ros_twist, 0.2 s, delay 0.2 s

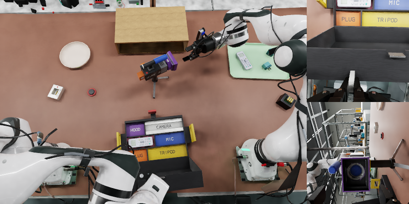R 502 -158 195, -44 90 0, 0 0 -100, 90. L -166 52 256, 1 1 -100, 11 -99 -1, 11. Camera -57 17 1048, 33 0 -94, -2 -100 0

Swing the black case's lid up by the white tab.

right_twist: {linear: {x: 0.000, y: 0.000, z: 0.000}, angular: {x: 0.00, y: 0.00, z: 0.00}}
right_gripper: {position: 0.090}
left_twist: {linear: {x: -0.005, y: -0.001, z: -0.001}, angular: {x: 0.00, y: 0.00, z: 0.00}}
left_gripper: {position: 0.000}
